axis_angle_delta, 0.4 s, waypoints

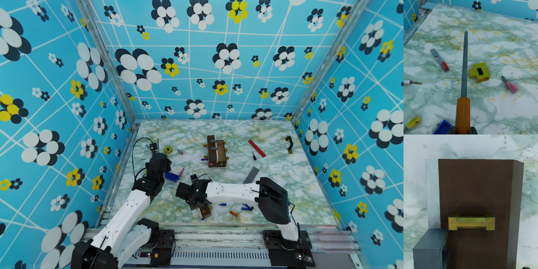R 163 84 46, 27 2 -96, 34 -94 7, 70. L 312 291 186, 84 21 -51, 25 -97 1, 12. Camera -118 69 883, 64 1 -77, 1 -100 -1

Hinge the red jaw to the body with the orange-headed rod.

right position: -0.1 0.0 0.0; rotation: 0.08 0.82 0.56 0.4; gripper: 6.7
left position: 0.0 0.0 0.0; gripper: 0.0
